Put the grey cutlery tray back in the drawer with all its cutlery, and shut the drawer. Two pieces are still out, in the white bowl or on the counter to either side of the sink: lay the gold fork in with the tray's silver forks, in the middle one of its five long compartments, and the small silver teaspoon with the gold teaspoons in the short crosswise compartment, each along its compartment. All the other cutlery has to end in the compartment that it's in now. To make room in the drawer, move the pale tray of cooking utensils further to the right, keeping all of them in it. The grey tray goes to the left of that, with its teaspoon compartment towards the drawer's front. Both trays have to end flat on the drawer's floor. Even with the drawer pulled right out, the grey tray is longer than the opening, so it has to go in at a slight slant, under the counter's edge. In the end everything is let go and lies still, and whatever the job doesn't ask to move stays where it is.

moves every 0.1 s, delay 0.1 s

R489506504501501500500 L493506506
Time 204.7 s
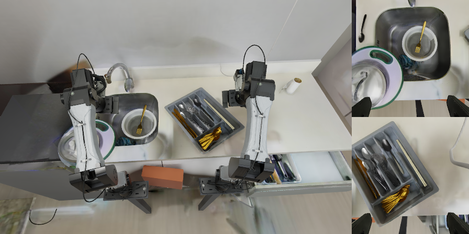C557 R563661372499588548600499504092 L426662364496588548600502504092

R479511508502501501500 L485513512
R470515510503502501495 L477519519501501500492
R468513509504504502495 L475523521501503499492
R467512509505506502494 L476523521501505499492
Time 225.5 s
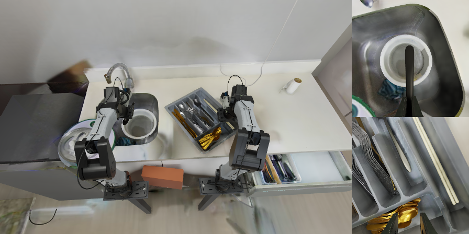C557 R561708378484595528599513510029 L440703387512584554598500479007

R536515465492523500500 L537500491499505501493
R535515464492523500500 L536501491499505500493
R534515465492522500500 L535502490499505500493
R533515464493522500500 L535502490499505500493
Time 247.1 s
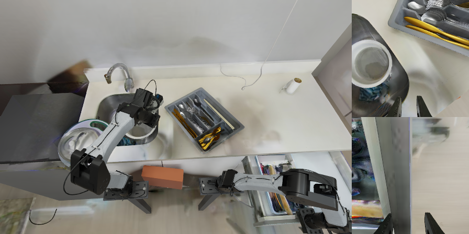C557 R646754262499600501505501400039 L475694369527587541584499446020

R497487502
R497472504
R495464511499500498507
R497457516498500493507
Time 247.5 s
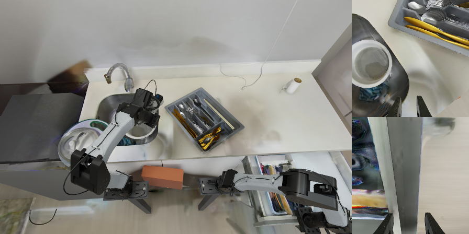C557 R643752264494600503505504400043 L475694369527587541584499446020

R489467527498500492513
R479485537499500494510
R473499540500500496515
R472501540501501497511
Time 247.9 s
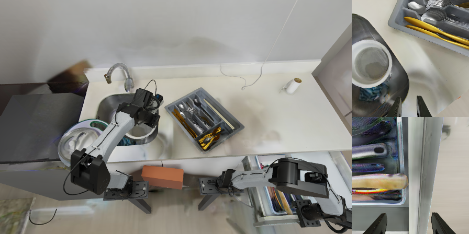C557 R637745273500600501507501400061 L475694369527587541584499446020

R475499539501501495515
R477498540501502494511
R476500540501502495514
R476502541502502495509
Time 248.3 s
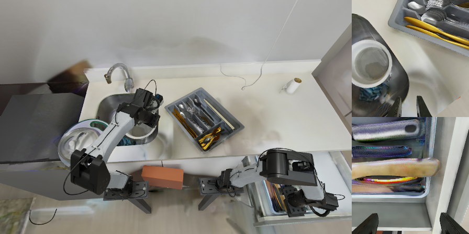C557 R629746285504600500508499400081 L475694369527587541584499446020

R477505540502503496506
R477506540502503497500
R478508540502503497500
R478509540501503497500
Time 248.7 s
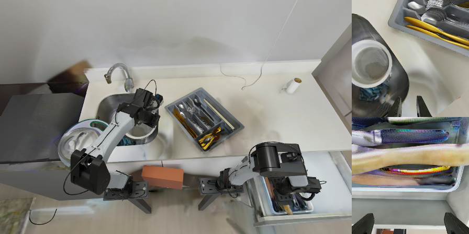C557 R623749298508600500509500400087 L475694369527587541584499446020

R479514536501504497505
R480518533501504497505
R484526522500505499500
R486534513499505501500
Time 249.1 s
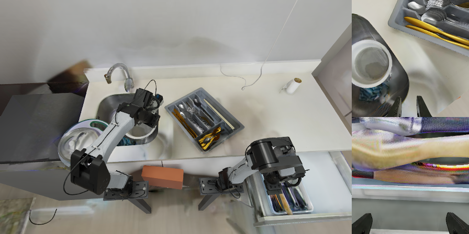C557 R619753309512599502510501400091 L475694369527587541584499446020

R487542504499504503500
R486543501498503503500
R494535501498502502500
R501527501498501500500
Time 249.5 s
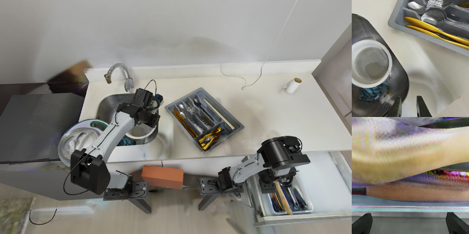C557 R619766311513599502506501400091 L475694369527587541584499446020

R513514502499501497500
R524504503499500495500
R530498504500500493500
R537496505500500491500
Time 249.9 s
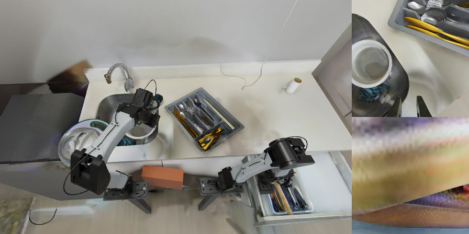C557 R621772311513599501506501400091 L475694369527587541584499446020

R548494506500500490500
R554493507500500490500
R558493507500500491500
R558493506500500492500
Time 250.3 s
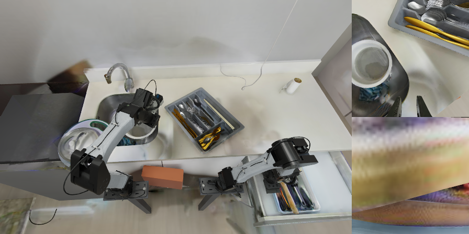C557 R633772313519598502506501400091 L475694369527587541584499446020

R556494505500500493500
R555494504500500493500
R555495504500500494500
R555495504500500494500
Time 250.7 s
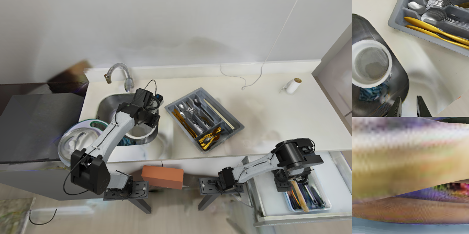C557 R648772315521598502506501400091 L475694369527587541584499446020

R555494504500499493500
R555494504500499493500
R554494504500499493500
R554494504500500494500
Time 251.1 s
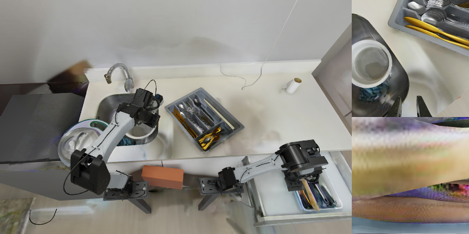C557 R664772316525597502506501400091 L475694369527587541584499446020

R554494504500500494500
R552494503500500494500
R539495501500500494500
R533494501500500495500
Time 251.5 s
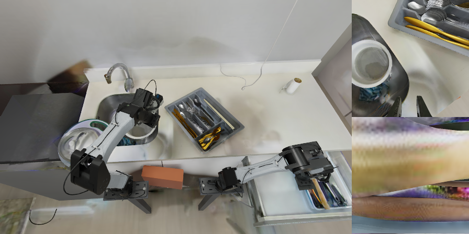C557 R678771317528596503506501400091 L475694369527587541584499446020

R530495500500500496500
R526496500500500496500
R526495500500500496500
R523495500500500497500
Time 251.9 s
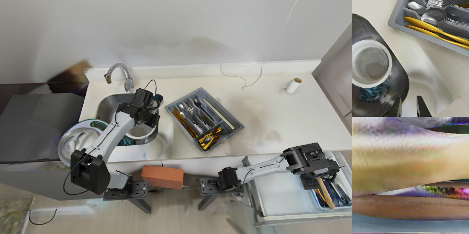C557 R683771318528596502506501400091 L475694369527587541584499446020

R524496500500500496500
R521496500500500496500
R518496499500500497500
R517497499
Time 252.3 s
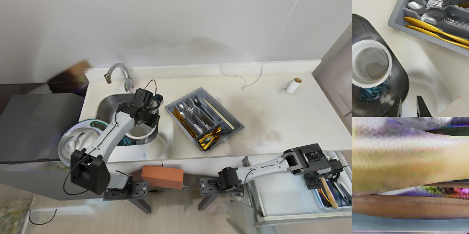C557 R687771318528596502506501400091 L475694369527587541584499446020

R518497499500500497500
R518497499500500496500
R518496499500500497500
R515497499500500497500
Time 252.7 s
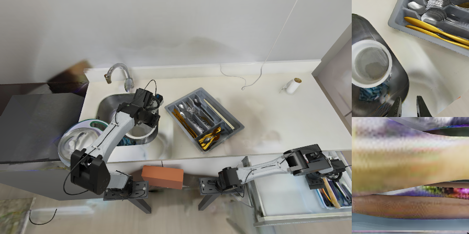C557 R690771318528596502506501400091 L475694369527587541584499446020

R514497499500500496500
R514497499500500496500
R513497499500501496500
R514496499500501495500
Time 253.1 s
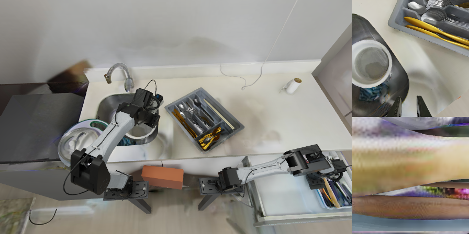C557 R690771318526596502507500400091 L475694369527587541584499446020

R514496499500501495500
R514496499500501495500
R514496499500501495500
R513496499500501495500
R502492498500501495500
R491487497500501495500
R478480496500500496500
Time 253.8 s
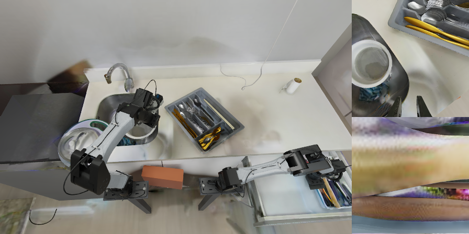C557 R688773318528596502507500400091 L475694369527587541584499446020

R472467496500500497500
R472459497501496495500
R471459499501491495500
R462456500501485496500
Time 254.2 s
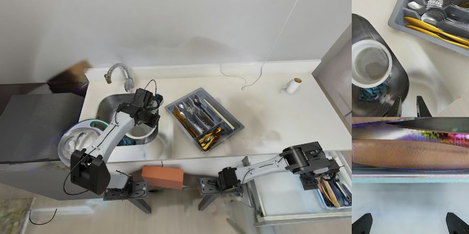C557 R678767316528596502508500400091 L475694369527587541584499446020

R455452500501481496500
R450449501502479495500
R451448501502477494500
R449450502502476495500
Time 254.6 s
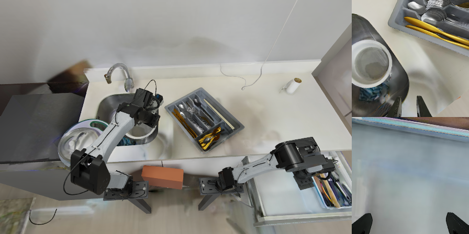C557 R661754316528596507525500403091 L475694369527587541584499446020

R447453502502476496500
R449459505502477497500
R455464507503479497500
R460470511503480498500
